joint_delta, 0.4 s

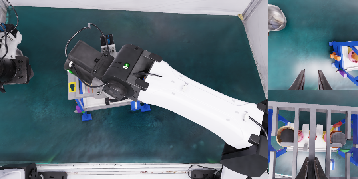R joints 64 112 116 -74 23 48, 256 55 226, 50 10 -86, 16 -99 -2, 11. L joints 1 72 73 -66 3 -1, 283 303 221, 43 -5 -90, 1 -100 6, 21. Camera -14 21 724, 44 -5 -90, -2 -100 5

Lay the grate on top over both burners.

R502504505485507498489 L500502514466477522499
